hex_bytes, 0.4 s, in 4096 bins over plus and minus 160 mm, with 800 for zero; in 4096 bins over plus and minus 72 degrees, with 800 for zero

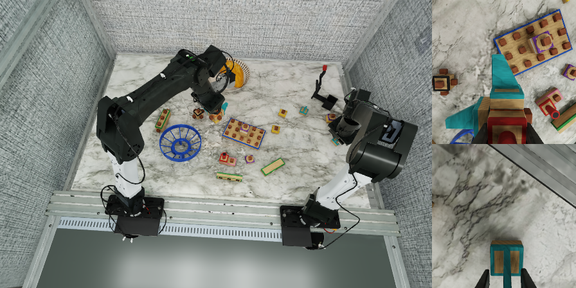R 490 826 454, 23 96 13, 51 0 -86, 27. L -3 682 493, 28 95 12, 66 -10 -74, 31. Camera 865, 0 89 46, 100 0 0

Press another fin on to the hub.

7FD7FC8047FF800805FFF7FF7FC7FF8037FF803FFF
